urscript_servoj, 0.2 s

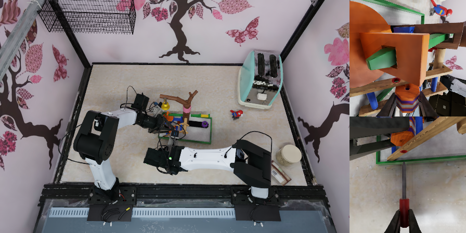R joints 77 111 74 -39 28 83, 174 66 57, 52 9 -85, -13 -98 -18, 12. L joints -17 107 55 -19 59 -20, 289 61 66, -9 -86 -50, -10 -49 87, 29. Camera -120 42 918, 49 0 -87, 0 -100 0
servoj([1.3424, 1.9343, 1.2918, -0.6820, 0.4973, 1.4490]) # right
rq_move(222) # right
servoj([-0.2973, 1.8730, 0.9600, -0.3306, 1.0272, -0.3427]) # left
rq_move(175) # left

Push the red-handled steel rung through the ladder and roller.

rq_move(255) # right
servoj([-0.2958, 1.9046, 0.9548, -0.3153, 1.0148, -0.3478]) # left
rq_move(255) # left
